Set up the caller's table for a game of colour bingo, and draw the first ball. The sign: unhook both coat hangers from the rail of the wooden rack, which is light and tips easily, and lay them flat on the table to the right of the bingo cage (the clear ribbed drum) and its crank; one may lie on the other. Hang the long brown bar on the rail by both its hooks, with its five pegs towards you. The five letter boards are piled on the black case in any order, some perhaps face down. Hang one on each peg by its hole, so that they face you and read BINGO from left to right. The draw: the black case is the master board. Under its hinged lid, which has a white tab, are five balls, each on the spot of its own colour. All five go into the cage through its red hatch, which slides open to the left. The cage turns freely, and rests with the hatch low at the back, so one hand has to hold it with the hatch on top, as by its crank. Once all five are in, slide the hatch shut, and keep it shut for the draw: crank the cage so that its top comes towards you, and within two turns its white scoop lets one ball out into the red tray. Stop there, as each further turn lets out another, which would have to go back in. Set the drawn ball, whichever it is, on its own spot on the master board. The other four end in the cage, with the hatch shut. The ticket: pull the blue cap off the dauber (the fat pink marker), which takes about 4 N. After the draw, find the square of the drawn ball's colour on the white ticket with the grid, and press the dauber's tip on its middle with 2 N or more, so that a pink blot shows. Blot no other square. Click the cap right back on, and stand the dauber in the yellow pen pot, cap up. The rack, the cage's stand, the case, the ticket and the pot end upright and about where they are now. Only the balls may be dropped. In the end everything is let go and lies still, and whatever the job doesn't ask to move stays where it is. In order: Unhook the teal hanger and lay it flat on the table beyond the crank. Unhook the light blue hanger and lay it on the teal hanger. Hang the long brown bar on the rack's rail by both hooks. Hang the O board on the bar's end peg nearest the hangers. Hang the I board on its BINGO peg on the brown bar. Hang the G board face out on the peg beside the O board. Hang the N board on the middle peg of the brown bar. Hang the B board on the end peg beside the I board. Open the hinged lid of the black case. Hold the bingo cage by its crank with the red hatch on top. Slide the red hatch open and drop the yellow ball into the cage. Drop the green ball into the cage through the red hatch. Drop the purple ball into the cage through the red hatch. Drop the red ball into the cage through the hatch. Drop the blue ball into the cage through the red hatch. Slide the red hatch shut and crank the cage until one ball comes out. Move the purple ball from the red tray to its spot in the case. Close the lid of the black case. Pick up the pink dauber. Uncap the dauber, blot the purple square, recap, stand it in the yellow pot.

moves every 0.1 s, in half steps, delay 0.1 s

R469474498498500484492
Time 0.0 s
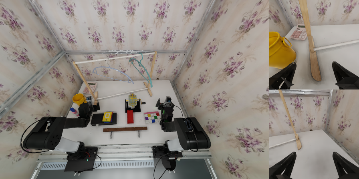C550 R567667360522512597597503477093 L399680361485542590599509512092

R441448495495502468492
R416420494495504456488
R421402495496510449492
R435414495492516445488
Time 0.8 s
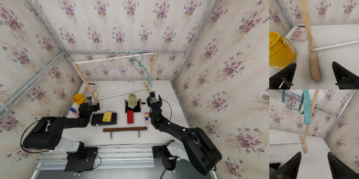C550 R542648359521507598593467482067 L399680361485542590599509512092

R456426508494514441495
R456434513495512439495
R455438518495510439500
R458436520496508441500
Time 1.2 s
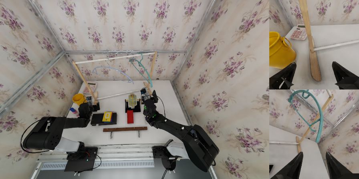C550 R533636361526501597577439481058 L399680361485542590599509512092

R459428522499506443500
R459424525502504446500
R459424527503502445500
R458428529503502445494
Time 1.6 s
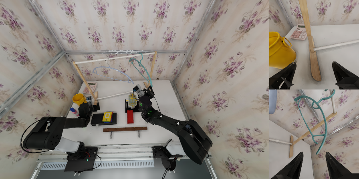C550 R526628365526497597555418482057 L399680361485542590599509512092

R458428529503500445494
R458426529504498448495
R458426532505498449500
R461430537505496455500
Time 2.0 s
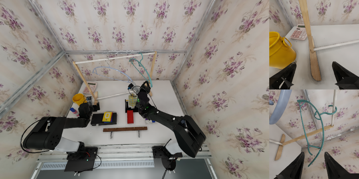C550 R521620370525491596530406483051 L399680361485542590599509512092

R464436546505496457500
R477450544504496470500
R489460540504496482500
R499472533503498491500
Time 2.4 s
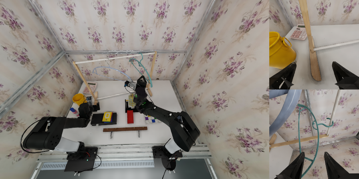C550 R515613376521486597512402483050 L399680361485542590599509512092

R499480527503498494500
R495482526
R496484524
R498480525
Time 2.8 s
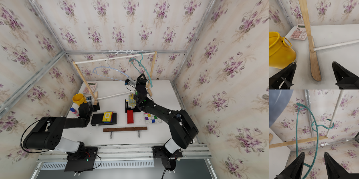C550 R516612379520485597509402483050 L399680361485542590599509512092

R499480524
R499480518
R497484511
R497486509
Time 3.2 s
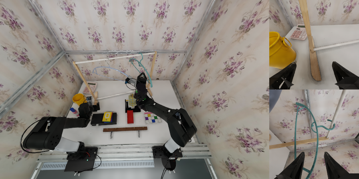C550 R516611382520485597508402483050 L399680361485542590599509512092

R496484507
R496484507
R499484507
R497486506
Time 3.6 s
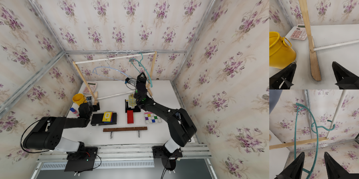C550 R516611382519485597508402483050 L399680361485542590599509512092

R499492504
hold
hold
hold
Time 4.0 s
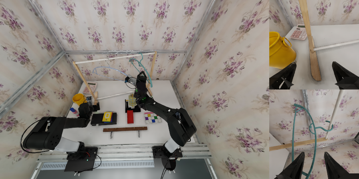C550 R516609383519484597509402482050 L399680361485542590599509512092

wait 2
R509494520
R515488539504498501500
R519484555
R516488552
R505492535501494501500
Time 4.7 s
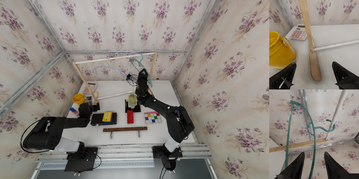C550 R518608388520483596509402481050 L399680361485542590599509512092

R498494525500494503500
R496496524500494503500
R498496525
R500500520
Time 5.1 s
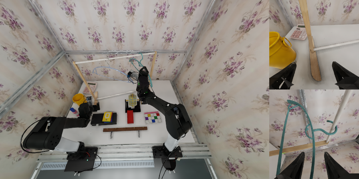C550 R519606394519482597509402480050 L399680361485542590599509512092

R500502517
R499500516
R500498517
R503500517
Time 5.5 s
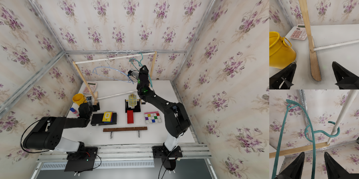C550 R520605398518482597509402481050 L399680361485542590599509512092

R503500517
R500502511
R497502506
hold
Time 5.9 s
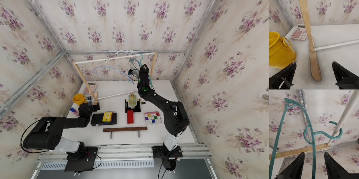C550 R520605400518483597509402481050 L399680361485542590599509512092

hold
hold
hold
R497500500501498504460
R499500499500500503460
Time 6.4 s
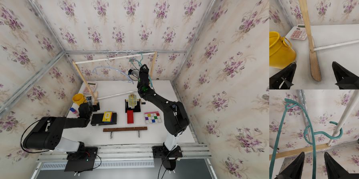C550 R520605400518483597509402481050 L399680361485542590599509512092

R499500499501500501468
R500500500501500501488
R500508500499500499493
R500506500499500499493
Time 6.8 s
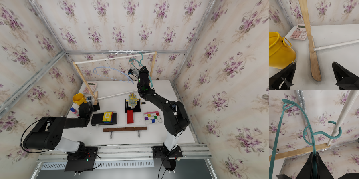C550 R520605400518482597511403480007 L399680361485542590599509512092

R499504499499500499493
hold
R500504500
R501504499
R501504499
R500504500
R501504499
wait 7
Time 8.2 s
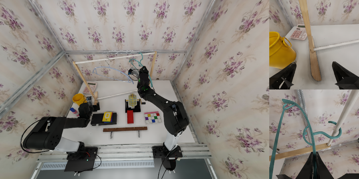C550 R520605400518482597511403480007 L399680361485542590599509512092

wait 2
R501490499
R501476496
R503464491500500500493
R504454487
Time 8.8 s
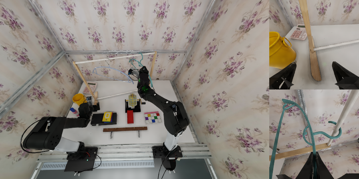C550 R520605400518483597511403480007 L399680361485542590599509512092

R510446479
R514438472
R521436456507500504493
R526434442511500505493
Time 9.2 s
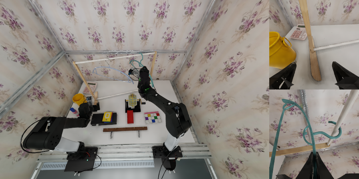C550 R521604398517487598508402485007 L399680361485542590599509512092

R534442427511502508493
R537448419513502510493
R544470420512502517493
R548492427509504523493
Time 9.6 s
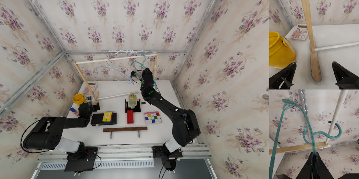C550 R526602389517488598508401486007 L399680361485542590599509512092

R546500441507504527493
R550512451506506531493
R555528455503508531493
R559546457499510533493
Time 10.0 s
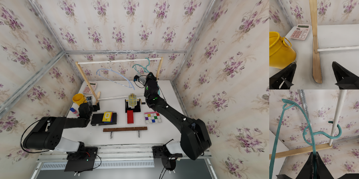C550 R531604379517488598516402485007 L399680361485542590599509512092

R552542472496512524493
R553558477489512523493
R558576475485514521493
R567596465479514524493
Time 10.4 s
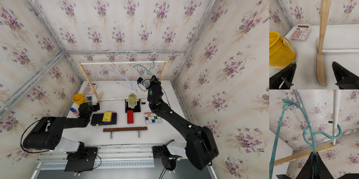C550 R537606372519487597530406481007 L399680361485542590599509512092

R556592477476514516493
R558608481472516515493
R558626481465516513493
R569646472461516518493
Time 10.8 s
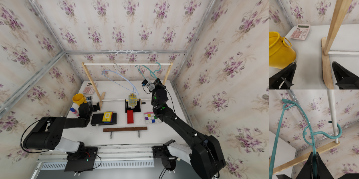C550 R542608367520485597540411478007 L399680361485542590599509512092

R558644484458516509493
R541640498453516502493
R526638511450514494493
R541654498448516499493
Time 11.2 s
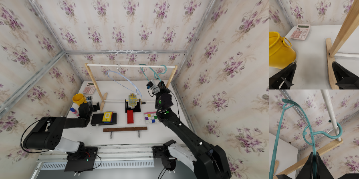C550 R548609361522483596551418474007 L399680361485542590599509512092

R541658501446516498493
R540660502445518494493
R533658509442518491493
R528652511443518489493
